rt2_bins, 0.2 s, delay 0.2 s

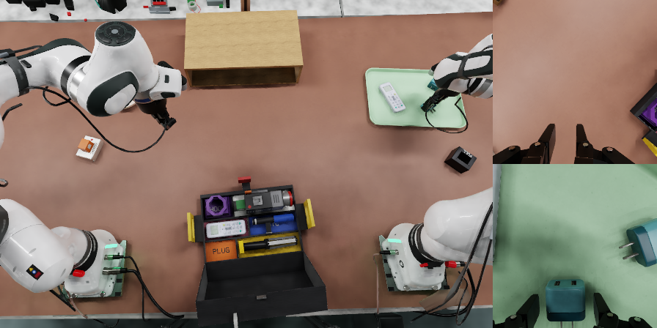R 528 -716 28, 0 0 -100, 50 -87 0, 61. L 346 254 271, -1 1 -100, -70 -72 0, 26. Camera -57 17 1048, 33 0 -94, -2 -100 0

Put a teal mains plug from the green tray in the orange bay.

0 128 128 127 128 128 128 83 128 128 128 128 128 128 183
